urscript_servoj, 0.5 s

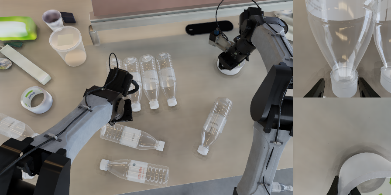R joints -16 141 121 -64 -8 -46, 490 -341 25, 15 11 -98, 51 -86 -2, 15. L joints -27 110 70 -39 -6 -24, 350 77 20, 22 1 -98, -3 -100 -2, 56. Camera 101 10 700, 40 -6 -91, -14 -99 0
servoj([-0.2752, 2.4553, 2.1150, -1.1211, -0.1474, -0.7949]) # right
rq_move(213) # right
servoj([-0.4626, 1.9183, 1.2165, -0.6813, -0.1060, -0.4162]) # left
rq_move(100) # left

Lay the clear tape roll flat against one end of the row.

servoj([-0.1403, 2.1914, 1.9563, -1.2158, -0.1962, -0.9547]) # right
rq_move(255) # right
servoj([-0.3586, 1.7479, 1.4699, -1.0016, -0.0413, -0.1391]) # left
rq_move(101) # left
